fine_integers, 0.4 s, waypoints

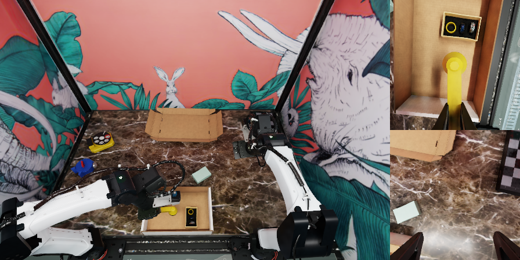R 330 -270 193, 49 9 -87, 17 -98 0, 84. L 113 72 123, 3 -28 -96, -99 -12 0, 15. Camera -126 -58 870, 64 -1 -77, -1 -100 0
33049,-26977,19260,-29815,-2599,-8015,8352,11344,7162,12330,21984,-19394,3144,1547

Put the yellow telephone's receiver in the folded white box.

33067,-26972,19300,-29850,-2683,-8007,8277,10105,4971,12269,20524,-20201,3626,0
